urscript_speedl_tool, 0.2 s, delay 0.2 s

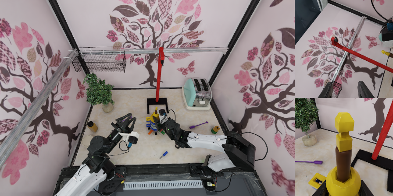R 57 697 427, -48 23 84, 87 0 49, 39. L -86 526 314, 62 -26 74, 42 91 -3, 35. Camera 894, -1 76 65, 100 1 0

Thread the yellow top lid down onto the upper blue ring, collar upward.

speedl(in_tool([-0.015, -0.002, 0.003, -0.09, 0.00, 0.05]), a=5) # right
rq_move(165) # right
speedl(in_tool([0.000, 0.000, 0.000, 0.00, 0.00, 0.00]), a=5) # left
rq_move(150) # left
